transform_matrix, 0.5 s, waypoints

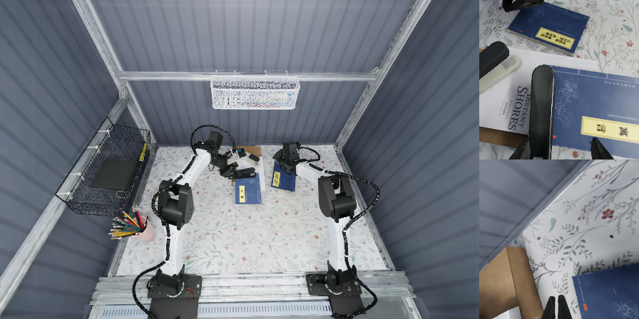R 590 -167 78, 74 13 -65, -39 -71 -59, 0. L 450 62 157, 9 -68 -73, -99 -15 2, 51. Camera -98 55 913, 63 -1 -78, -1 -100 0
right matrix: 0.540 -0.391 0.745 0.590 -0.695 -0.706 0.133 -0.167 0.474 -0.590 -0.654 0.078; gripper: 0.000
left matrix: 0.124 -0.988 0.091 0.450 -0.721 -0.153 -0.676 0.062 0.681 0.018 -0.732 0.157; gripper: 0.051

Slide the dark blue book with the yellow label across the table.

right matrix: 0.239 -0.704 0.669 0.606 -0.931 -0.361 -0.047 -0.202 0.274 -0.612 -0.742 0.055
left matrix: 0.118 -0.989 0.089 0.434 -0.710 -0.147 -0.689 0.074 0.694 0.018 -0.720 0.174; gripper: 0.052
